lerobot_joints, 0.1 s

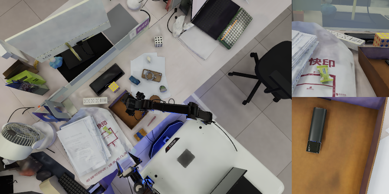R joints 35 126 112 -52 9 21, 444 -23 104, 38 11 -92, 21 -98 -2, 87. L joints -3 1 1 -2 7 -3, 241 264 171, 98 -18 -5, -18 -98 6, 88. Camera 307 0 1279, 9 -10 -99, -73 -69 0
{"right_j1.pos": 34.6, "right_j2.pos": 125.6, "right_j3.pos": 111.8, "right_j4.pos": -52.0, "right_j5.pos": 9.2, "right_j6.pos": 21.1, "right_grip.pos": 99, "left_j1.pos": -2.7, "left_j2.pos": 1.1, "left_j3.pos": 1.4, "left_j4.pos": -1.5, "left_j5.pos": 7.2, "left_j6.pos": -3.1, "left_grip.pos": 100}

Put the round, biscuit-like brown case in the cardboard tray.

{"right_j1.pos": 32.9, "right_j2.pos": 117.9, "right_j3.pos": 101.3, "right_j4.pos": -48.0, "right_j5.pos": 6.4, "right_j6.pos": 14.8, "right_grip.pos": 100, "left_j1.pos": -2.7, "left_j2.pos": 1.1, "left_j3.pos": 1.4, "left_j4.pos": -1.5, "left_j5.pos": 7.2, "left_j6.pos": -3.1, "left_grip.pos": 100}
